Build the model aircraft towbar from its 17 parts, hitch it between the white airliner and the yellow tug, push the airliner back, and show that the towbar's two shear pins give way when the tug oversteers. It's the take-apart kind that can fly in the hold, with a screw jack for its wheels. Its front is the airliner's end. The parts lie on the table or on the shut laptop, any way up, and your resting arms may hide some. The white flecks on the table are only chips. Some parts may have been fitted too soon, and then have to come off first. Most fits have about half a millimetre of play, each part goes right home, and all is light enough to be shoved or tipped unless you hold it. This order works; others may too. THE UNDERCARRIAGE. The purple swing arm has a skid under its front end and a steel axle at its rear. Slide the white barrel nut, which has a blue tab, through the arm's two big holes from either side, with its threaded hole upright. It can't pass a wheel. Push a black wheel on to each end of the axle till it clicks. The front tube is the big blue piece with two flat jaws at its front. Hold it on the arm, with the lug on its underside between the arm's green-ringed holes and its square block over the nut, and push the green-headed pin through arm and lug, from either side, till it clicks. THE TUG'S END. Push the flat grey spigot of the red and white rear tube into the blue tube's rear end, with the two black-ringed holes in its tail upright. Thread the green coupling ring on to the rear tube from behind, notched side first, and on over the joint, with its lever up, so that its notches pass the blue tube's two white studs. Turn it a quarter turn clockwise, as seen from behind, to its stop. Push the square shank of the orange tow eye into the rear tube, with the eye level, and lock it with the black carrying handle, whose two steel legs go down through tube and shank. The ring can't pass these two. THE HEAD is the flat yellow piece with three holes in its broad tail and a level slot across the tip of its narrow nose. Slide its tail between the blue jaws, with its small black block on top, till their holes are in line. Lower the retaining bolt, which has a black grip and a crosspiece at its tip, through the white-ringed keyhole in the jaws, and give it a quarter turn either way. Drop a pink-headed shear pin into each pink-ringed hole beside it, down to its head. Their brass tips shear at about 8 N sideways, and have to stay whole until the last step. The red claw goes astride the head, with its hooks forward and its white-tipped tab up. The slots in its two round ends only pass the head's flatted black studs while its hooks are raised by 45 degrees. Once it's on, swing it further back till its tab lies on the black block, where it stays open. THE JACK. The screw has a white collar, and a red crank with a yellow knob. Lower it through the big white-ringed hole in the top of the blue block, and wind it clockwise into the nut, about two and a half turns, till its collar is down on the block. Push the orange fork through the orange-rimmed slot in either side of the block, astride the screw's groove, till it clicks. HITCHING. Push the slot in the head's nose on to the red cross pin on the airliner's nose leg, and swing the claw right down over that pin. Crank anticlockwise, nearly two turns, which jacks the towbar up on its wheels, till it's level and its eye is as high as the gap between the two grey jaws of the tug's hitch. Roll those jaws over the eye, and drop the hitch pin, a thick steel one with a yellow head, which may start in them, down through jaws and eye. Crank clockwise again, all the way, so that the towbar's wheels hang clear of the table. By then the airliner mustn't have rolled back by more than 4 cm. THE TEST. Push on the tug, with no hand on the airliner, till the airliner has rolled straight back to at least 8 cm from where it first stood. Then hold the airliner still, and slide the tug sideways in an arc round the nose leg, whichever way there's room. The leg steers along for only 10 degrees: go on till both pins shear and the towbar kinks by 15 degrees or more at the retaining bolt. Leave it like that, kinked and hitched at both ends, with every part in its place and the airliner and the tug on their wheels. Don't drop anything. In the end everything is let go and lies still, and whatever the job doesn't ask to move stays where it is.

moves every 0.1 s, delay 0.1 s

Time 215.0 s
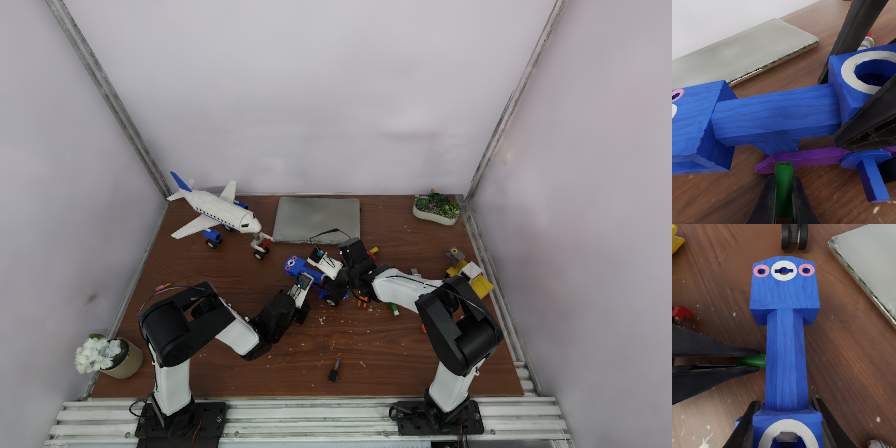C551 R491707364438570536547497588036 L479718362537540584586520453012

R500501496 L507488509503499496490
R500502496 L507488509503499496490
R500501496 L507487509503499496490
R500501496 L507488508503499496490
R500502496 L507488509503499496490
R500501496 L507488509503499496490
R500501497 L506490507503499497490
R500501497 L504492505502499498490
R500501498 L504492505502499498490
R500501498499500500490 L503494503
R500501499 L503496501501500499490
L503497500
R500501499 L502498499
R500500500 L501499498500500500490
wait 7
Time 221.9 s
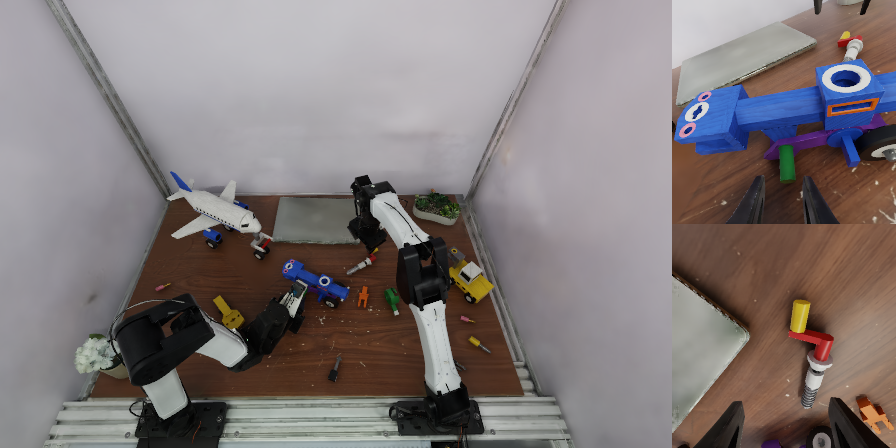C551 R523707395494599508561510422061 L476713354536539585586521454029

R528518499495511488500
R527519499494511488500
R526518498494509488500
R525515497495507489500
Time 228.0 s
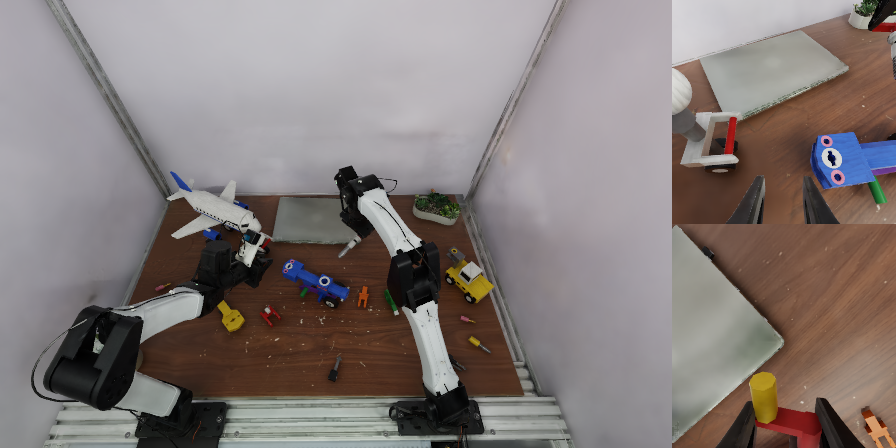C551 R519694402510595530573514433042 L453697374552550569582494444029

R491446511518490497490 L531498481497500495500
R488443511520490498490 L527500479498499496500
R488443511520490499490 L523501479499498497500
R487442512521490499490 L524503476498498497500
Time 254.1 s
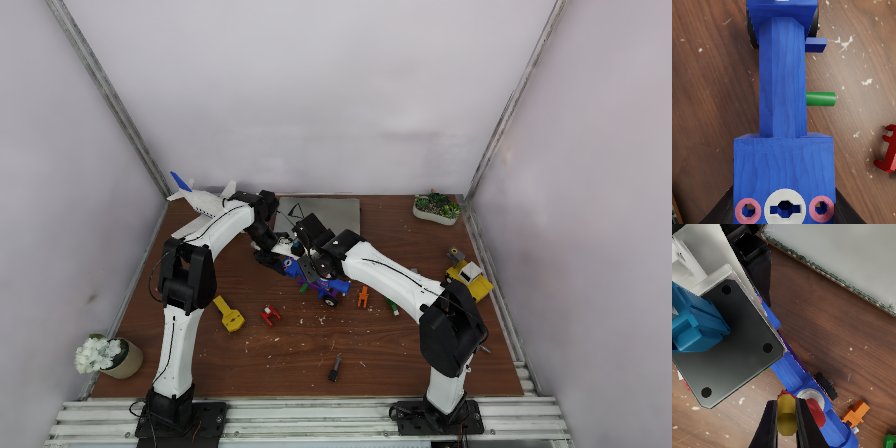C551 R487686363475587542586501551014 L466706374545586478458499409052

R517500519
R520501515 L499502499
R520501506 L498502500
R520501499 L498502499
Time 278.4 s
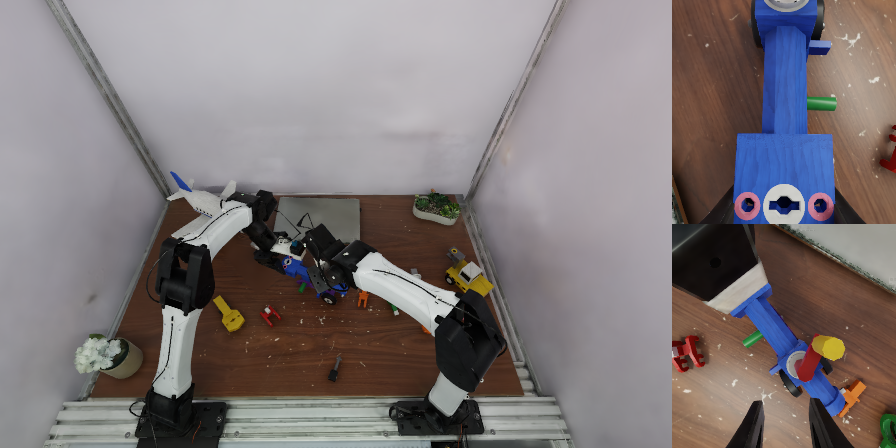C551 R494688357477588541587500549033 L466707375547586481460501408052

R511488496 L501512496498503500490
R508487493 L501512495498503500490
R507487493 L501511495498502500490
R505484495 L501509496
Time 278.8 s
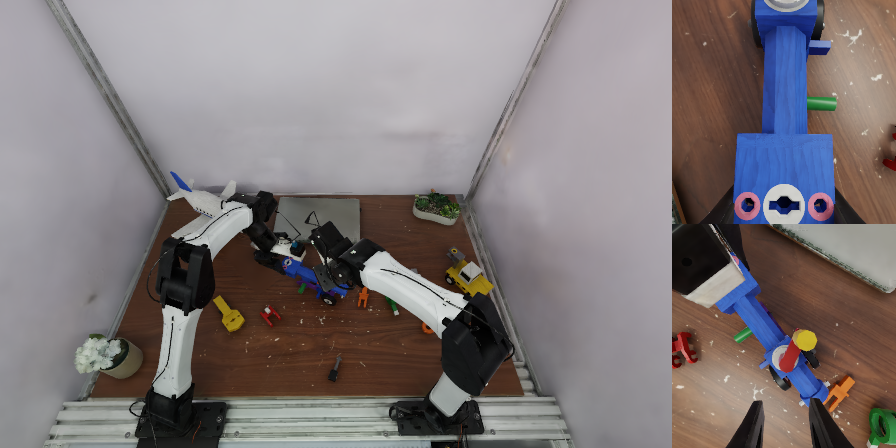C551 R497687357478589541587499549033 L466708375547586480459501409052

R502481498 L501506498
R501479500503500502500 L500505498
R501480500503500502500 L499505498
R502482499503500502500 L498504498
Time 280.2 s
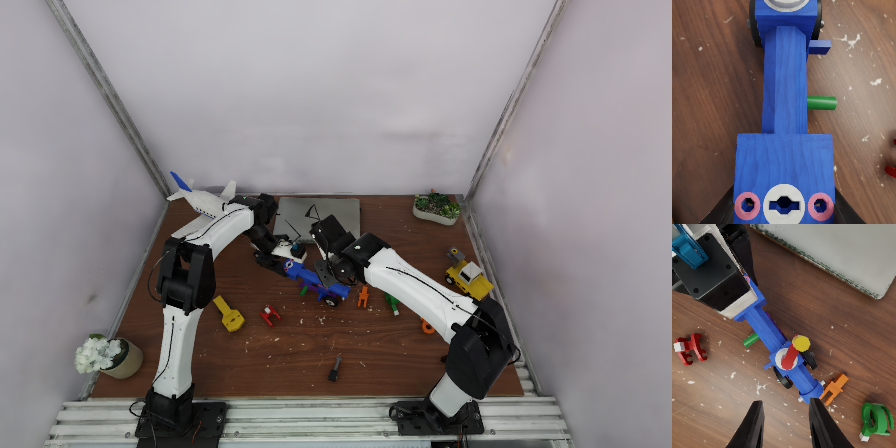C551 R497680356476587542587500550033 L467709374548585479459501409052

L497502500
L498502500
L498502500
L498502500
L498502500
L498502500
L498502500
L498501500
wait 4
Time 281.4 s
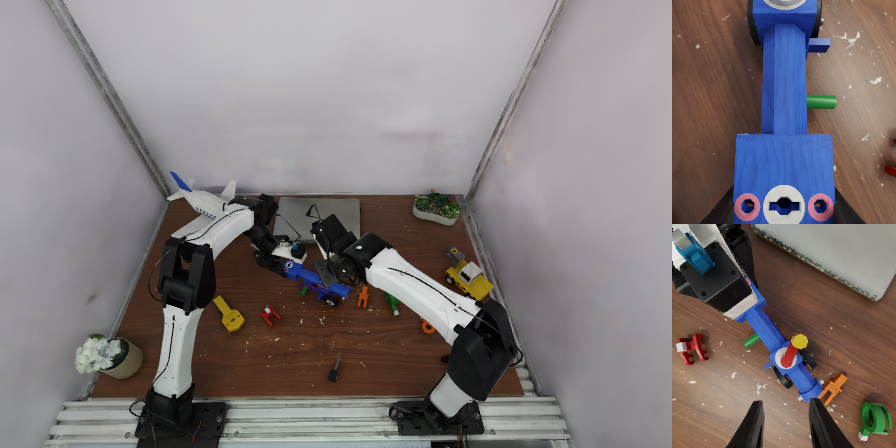C551 R497679356475587543587500550033 L466710374548585479459500409052

hold
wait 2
R504507501496503499500
R508513502492505498500
R511518503489508497500
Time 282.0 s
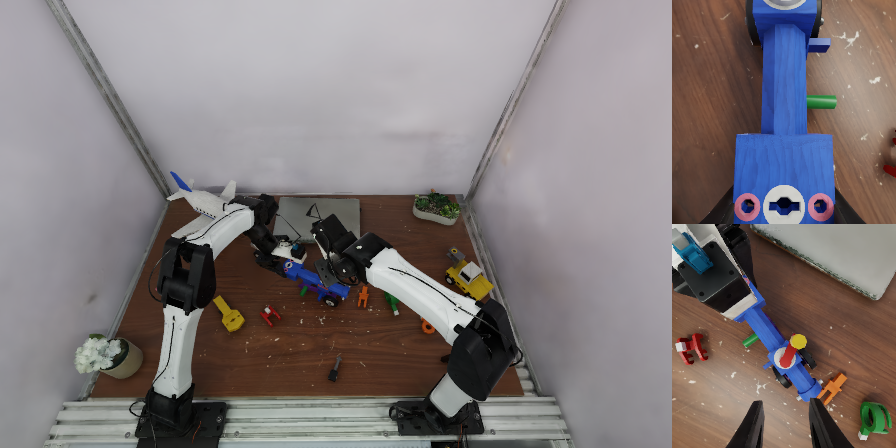C551 R498679357476587542587500549033 L466710374547585479459500409052

R512523503486509497500
R515528503483511497500
R518531505481514497500
R520533506479516496500
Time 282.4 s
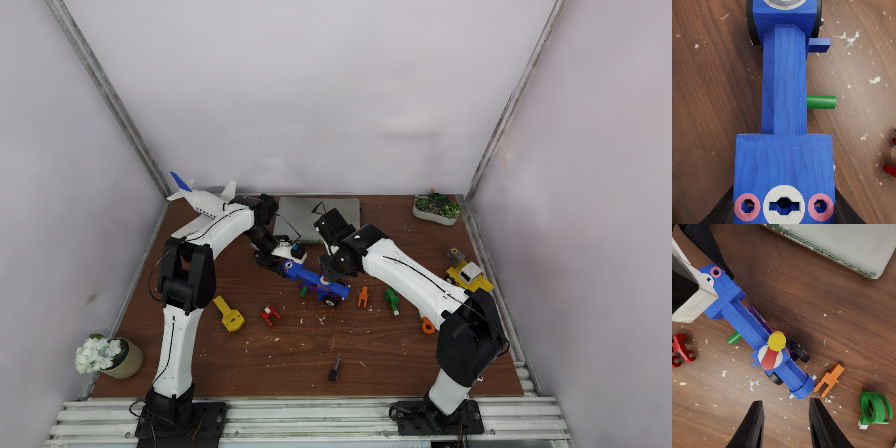C551 R502686360483593532592503539033 L466710374547585479459500409052

R521534504478517496500
R522532501478517496500
R523531498478517497500
R523530496478518497500
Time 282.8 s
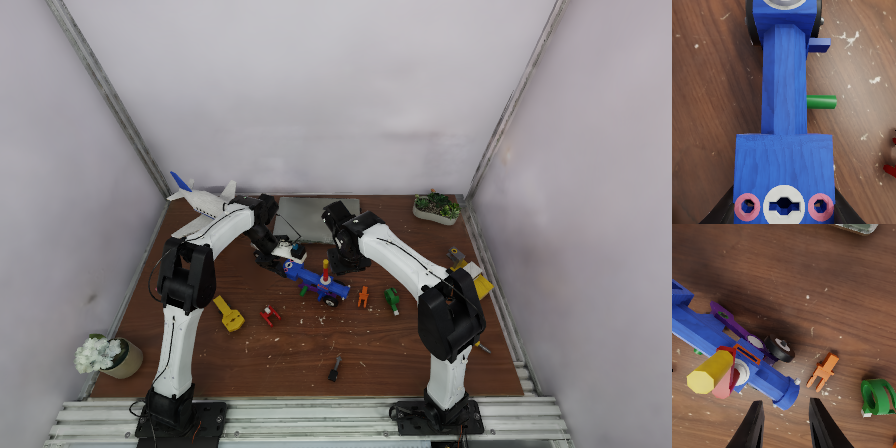C551 R508694364490598518597506524033 L466710374547585479459500409052

R523530495477518497500
R523529493477518497500
R523528492477518497500
R516520489482513497500
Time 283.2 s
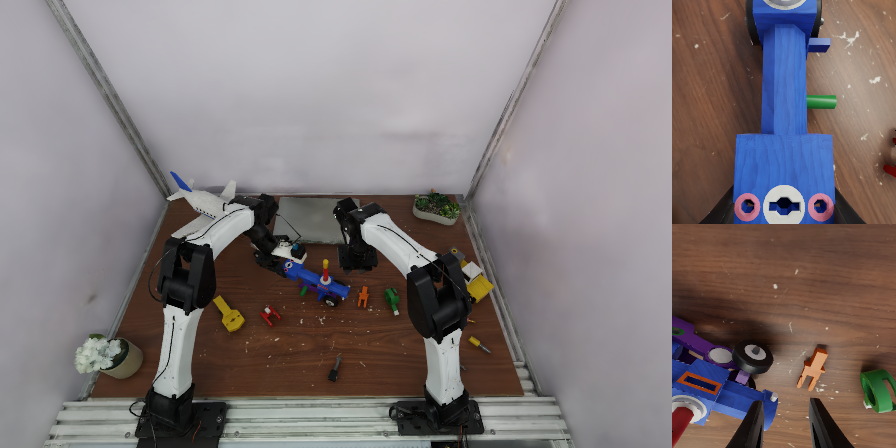C551 R515702367493600502600507505033 L466710374547586479459500409052

R514517488483512497500
R513516488484512497500
R513516489484512498500
R514517490485511497500
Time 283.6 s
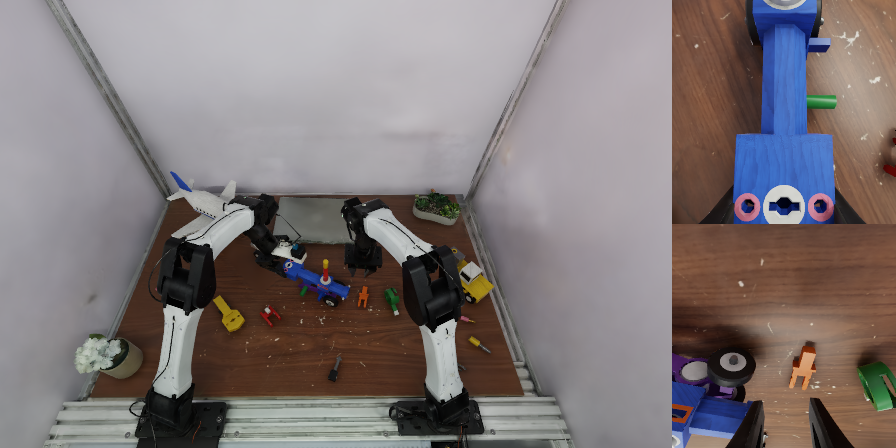C551 R519706367494599489599505491033 L466710374547586479459500409052

R513515490487510497500
R509512490489508498500
R508511490489507498500
R508511491490506498500
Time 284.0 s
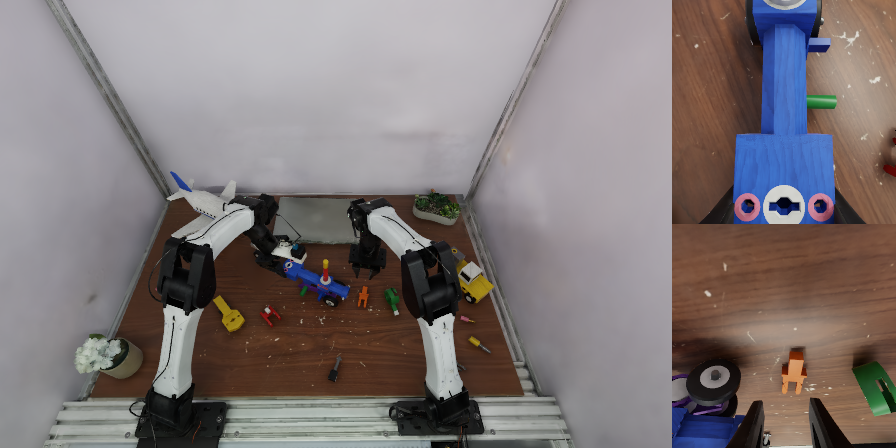C551 R522709368494598484599503484033 L466710374547586479459500409052

R508512492490506498500
R508511491490505498500
R505509490491504498500
R504507489492503498500
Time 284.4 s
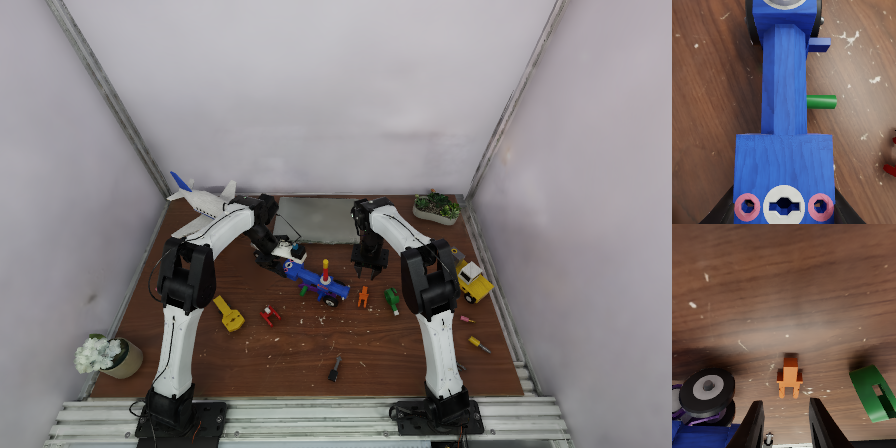C551 R524711369493598481598503480033 L466710374547586479459500409052

R503505488493502498500
R503505489493502498500
R502505489493502498500
R503505489493502498500
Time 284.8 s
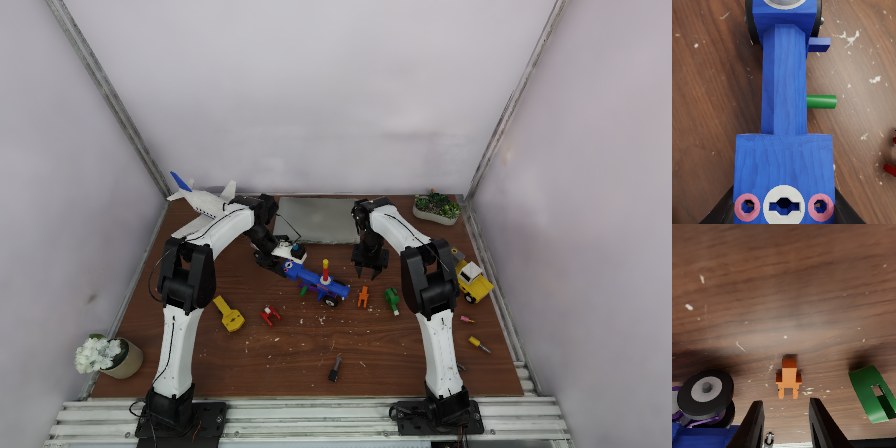C551 R524711368493598480598502479033 L466710374547586479459500409052

R502505490494501498500
R502504493496501499500
R501502496
R500501498
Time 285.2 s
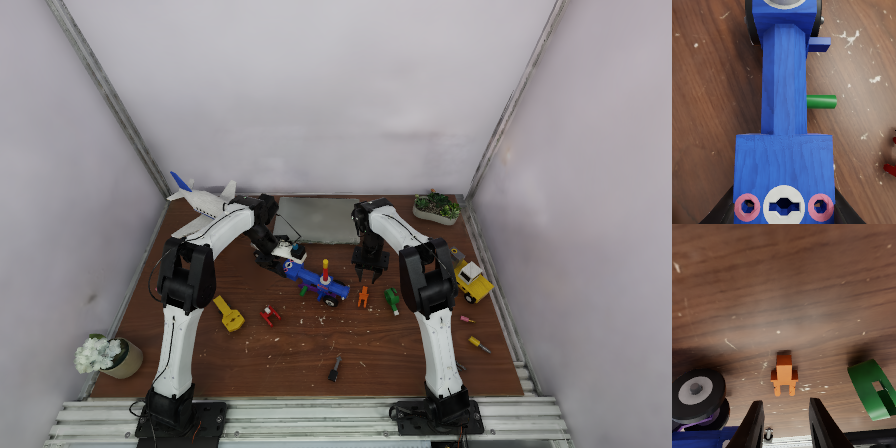C551 R524712366494597475597500477033 L466710374547586479459500409052

hold
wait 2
R497510499501499500500
R495516499502499501500
R494518501503499501500
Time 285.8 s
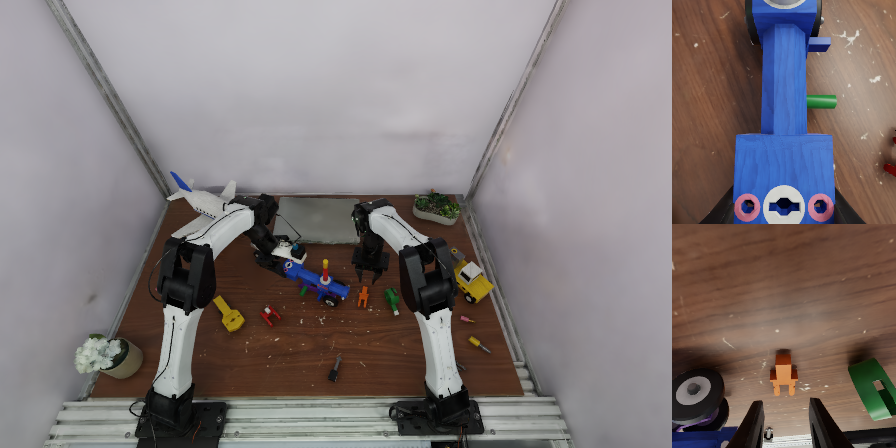C551 R525714365495596474597499477033 L466710374547586479459500409052

R494516503504499501500
R493514504504499502500
R493513501503499501500
R494512501
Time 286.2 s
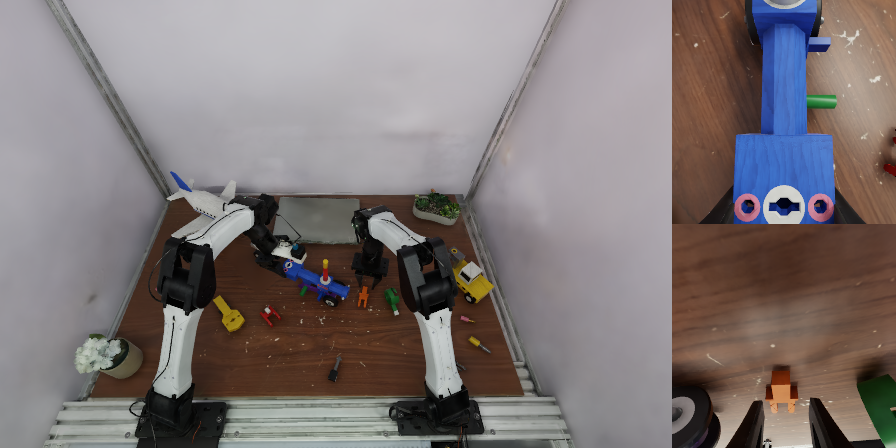C551 R525718364494596474597499477033 L466710374547586479459500409052

R494508502
R495507501
R496508499501499500500
R496509497
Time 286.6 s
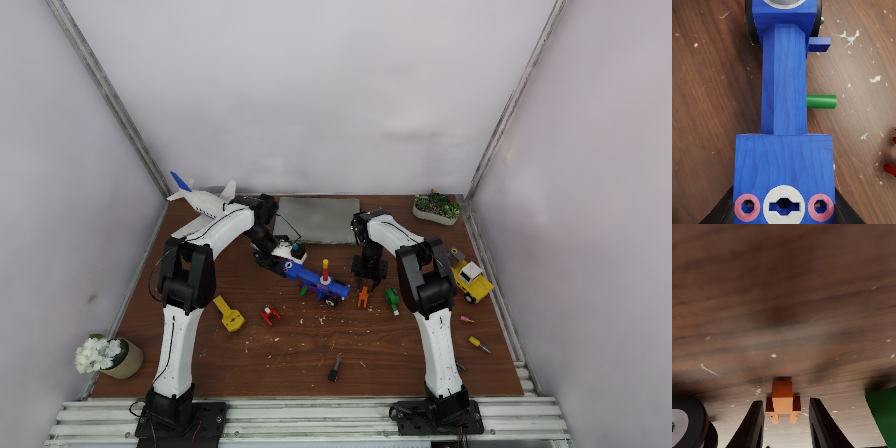C551 R524721364494596474597499477033 L466710374547586479459500409052

R496507498
R496506499
R496503500
R496502501
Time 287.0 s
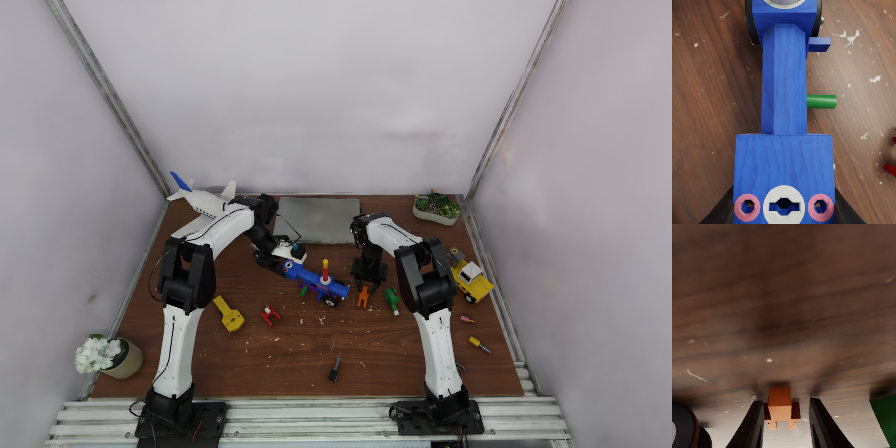C551 R524722363495596474597499477033 L466710374547586479459500409052

R497502501
R497501501
R498500502
R499499501500500500467
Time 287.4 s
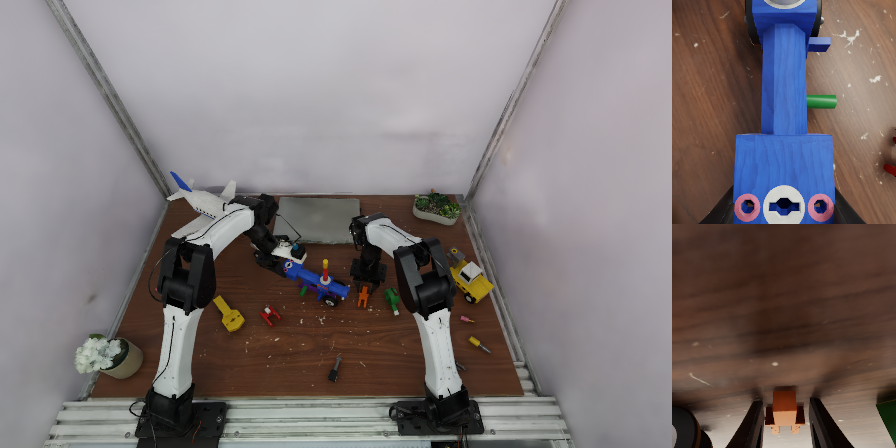C551 R523723363495597474597499477033 L466710374547586479459500409052

R500499501500500500467
R500499500500500500487
R500499500500500500488
R500499500500500500488
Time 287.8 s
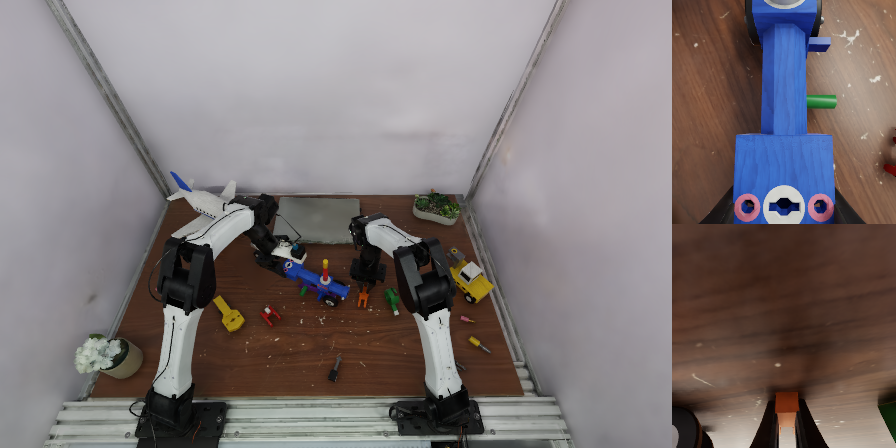C551 R523723363495597475597500478013 L466710374547586479459500409052

R500499500500500500488
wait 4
R502484497499499500490
R503468494497498499490
R499453498502492501490
R494442502509486504490
R491440501513481505490
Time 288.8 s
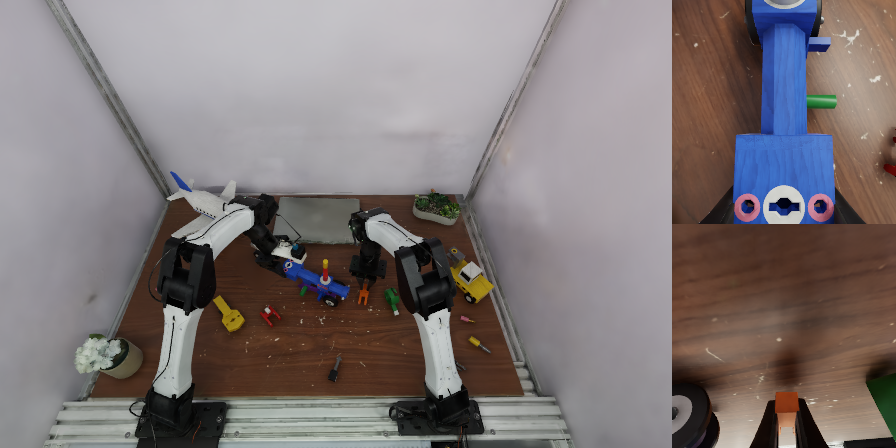C551 R523715363495597475598500481013 L466710374547586479459500409052

R490440501516478505490
R490443501517477505490
R492447500516476504490
R493449498516476503490
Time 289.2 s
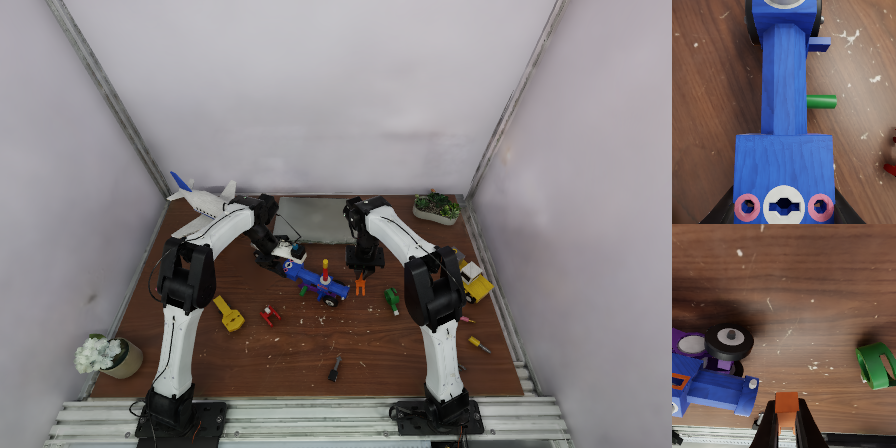C551 R518701363492599486600508500013 L466710374547586479459500409052

R493450498516475503490
R493453496516475502490
R493455495516474502490
R493460495515474501490
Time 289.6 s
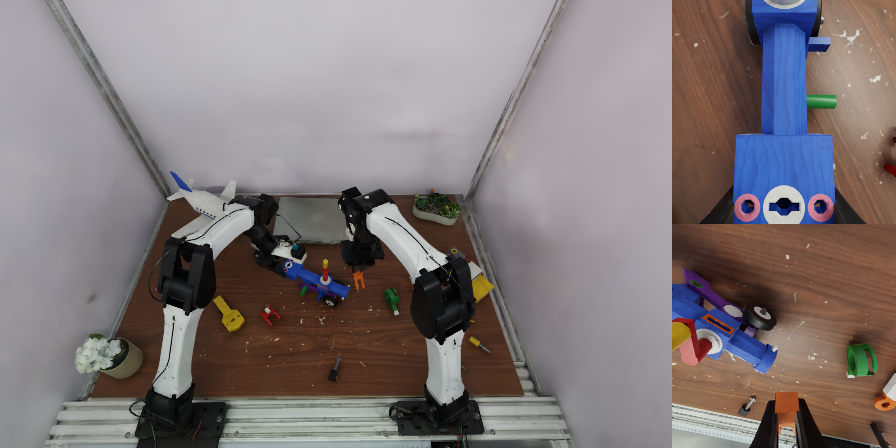C551 R515688361491600497597510524013 L466710374547586479459500409052

R493464495514473500490
R492469496513473499490
R492473496513473498490
R491477496512472497490
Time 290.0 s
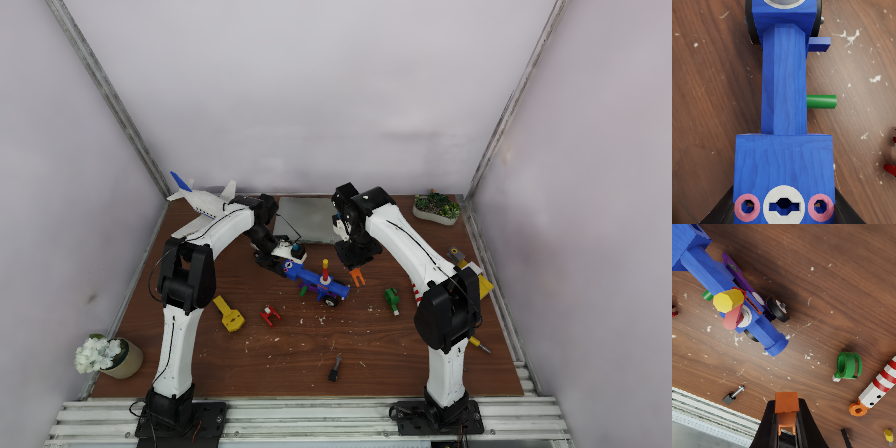C551 R512680358490599504587507548013 L466710374547586479459500409052

R491479497511472497490
R490482498510472496490
R490484498509473496490
R490486497509473495490
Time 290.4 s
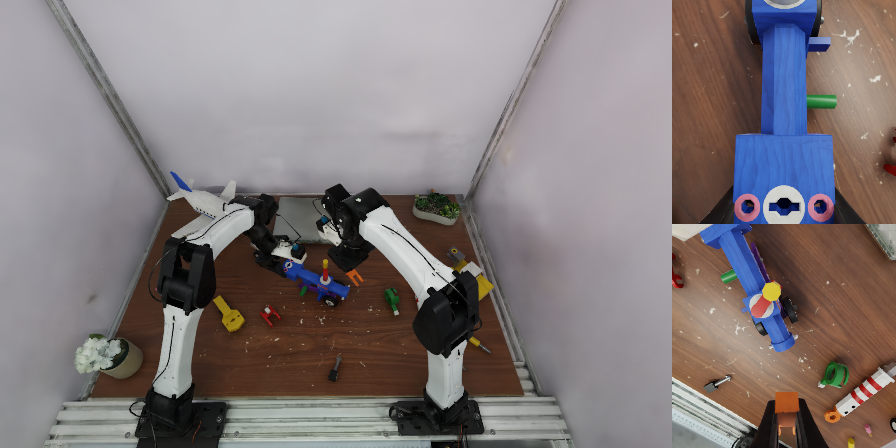C551 R508677356492599508572501570013 L466710374547586479459500409052

R490489497508473495490
R490491498508472495490
R490491499507472495490
R490491499507472494490
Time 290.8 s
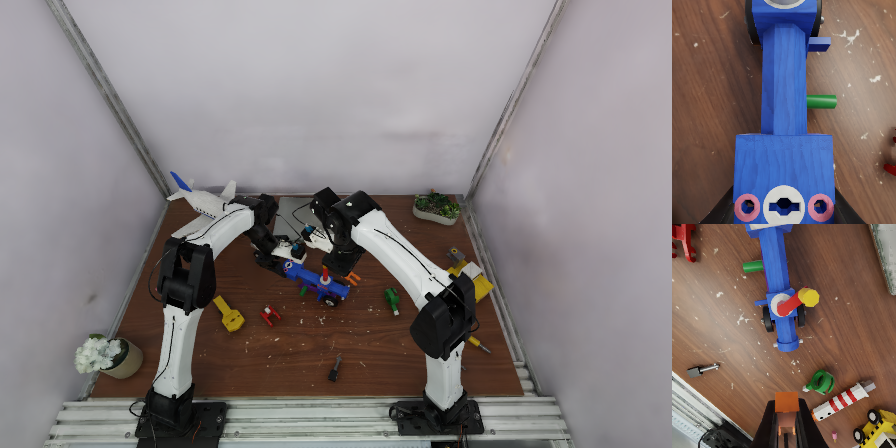C551 R505676353494599510551494586013 L466710374547586479459500409052

R489492499507472494490
R489495498506473493490
R489498498505473493490
R489498498505473493490
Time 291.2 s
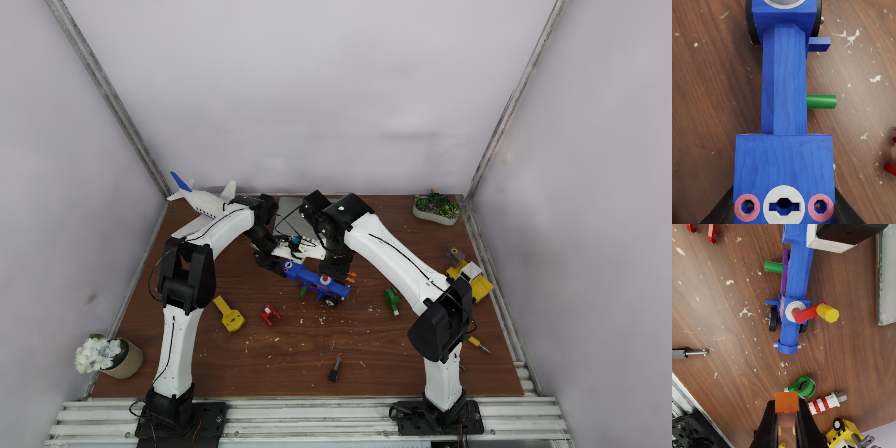C551 R501673351496599514526488596013 L466710374547586479459500409052

R489497498505473493490
R488497498505473493490
R488497498505473493490
R488497497505473493490
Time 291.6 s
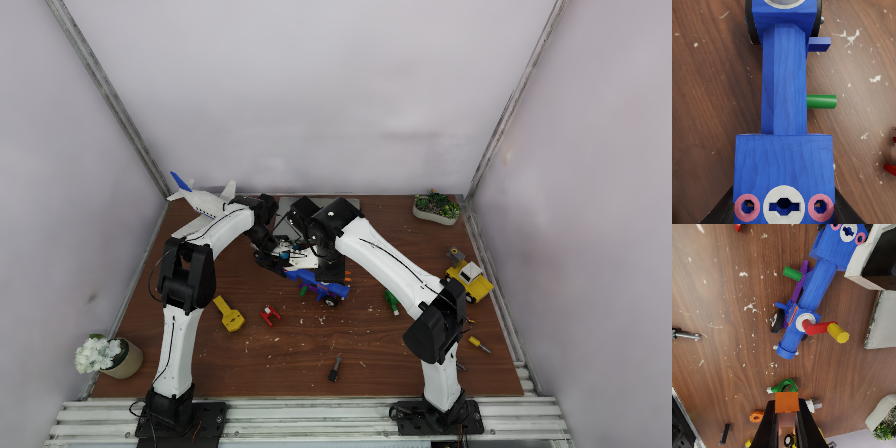C551 R498673348498599516499484599013 L466710374547586479459500409052

R489497497505472493490
R487498498505472493490
R486500500505473493490
R483506501506473493490
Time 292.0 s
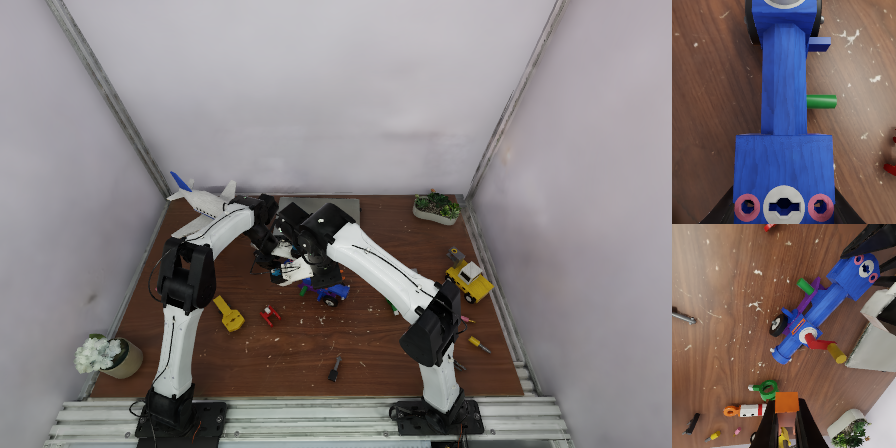C551 R493672345499598519469482593013 L466710374547586479459500409052

R482511501506473493490
R480519502506473494490
R479526503505473493490
R479534503505473493490
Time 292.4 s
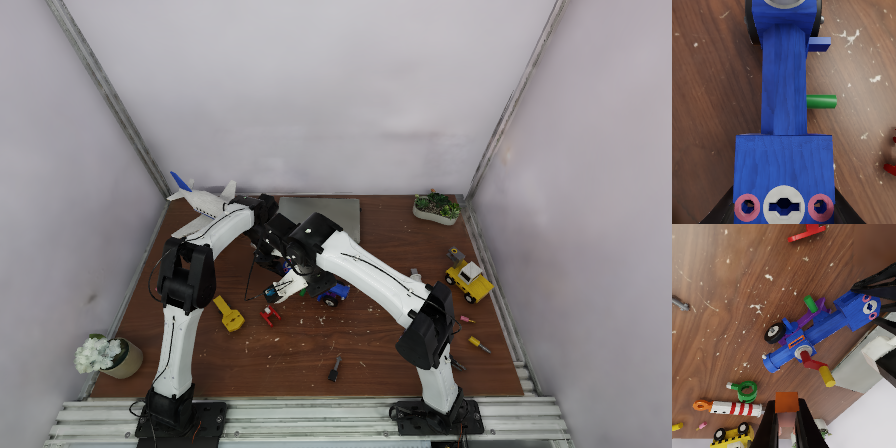C551 R489676343501598522447482583013 L466710374547586479459500409052

R477538504506473494490
R479543502506474494490
R480543501506475495490
R484533503505481497490
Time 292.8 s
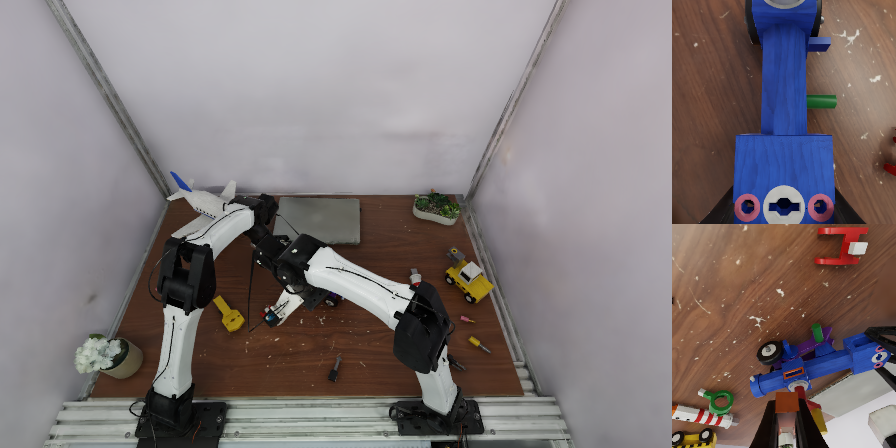C551 R484690341503597524425486564013 L466710374547586479459500409052

R487531503505482497490
R490528502504483497490
R493530499504484496490
R494524499503487497490
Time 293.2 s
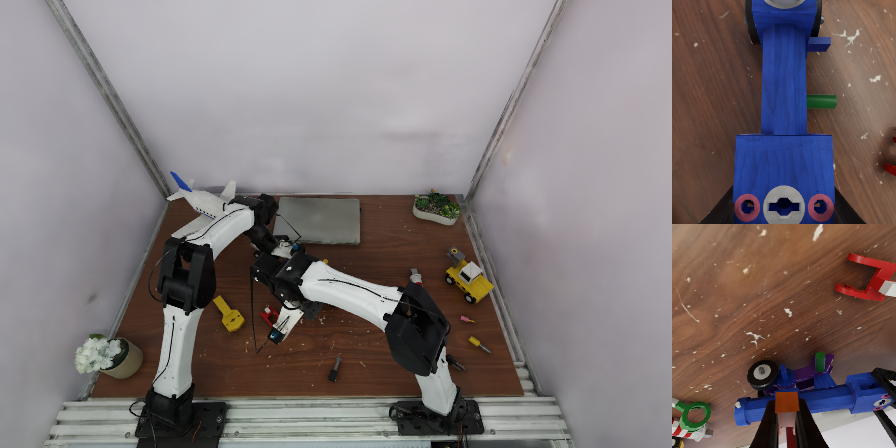C551 R483698339503597525416489553013 L466710374547586479459500409052

R498517505503490498490
R502512510502494498490
R505510512502496498490
R507510511501497497490
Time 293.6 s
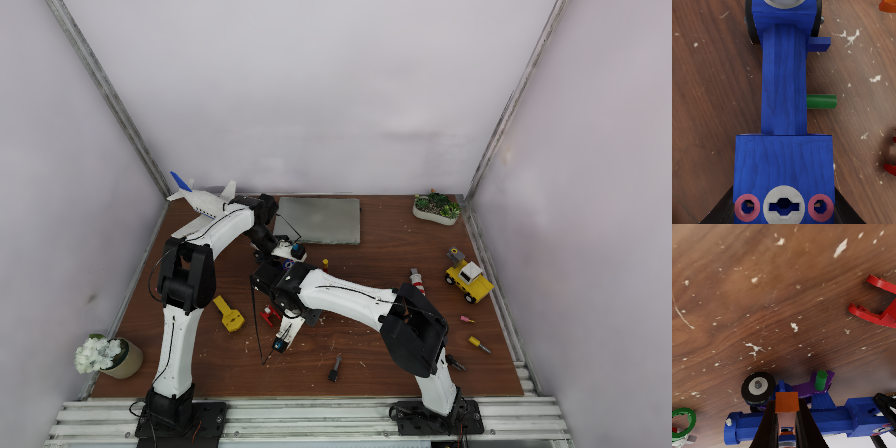C551 R482703338502596526411490545013 L466710374547586479459500409052

R509510512501498497490
R510510511500498497490
R510511510500498497490
R509510509500498497490
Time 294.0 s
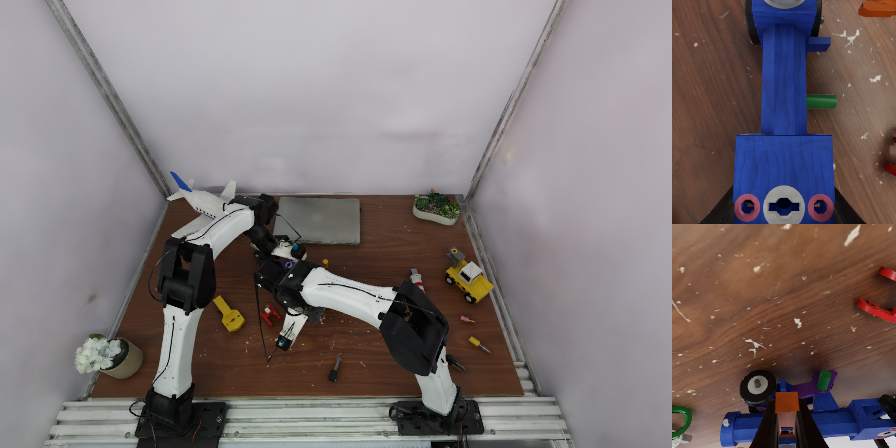C551 R484704340503596526410491543013 L466710374547586479459500409052

R506509508500498497490
R504507506
R503506505
R503505505
